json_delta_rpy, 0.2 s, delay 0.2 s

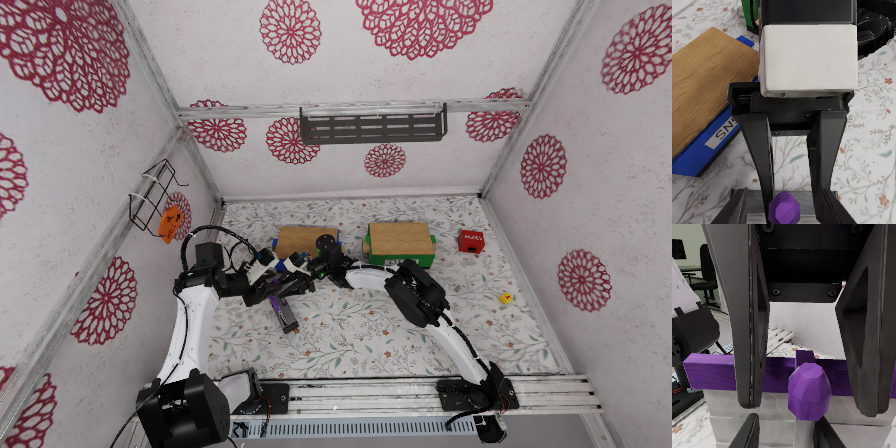R 251 230 153, -54 84 -3, 84 54 1, 33. L 256 238 194, 39 -67 -63, -86 -51 0, 45. Camera -115 52 888, 64 1 -77, -2 -100 -3

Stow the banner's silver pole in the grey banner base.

{"right": {"position": {"x": 0.0, "y": -0.1, "z": -0.3}, "grip": 0.34}, "left": {"position": {"x": -0.1, "y": 0.2, "z": -1.1}, "grip": 0.48}}
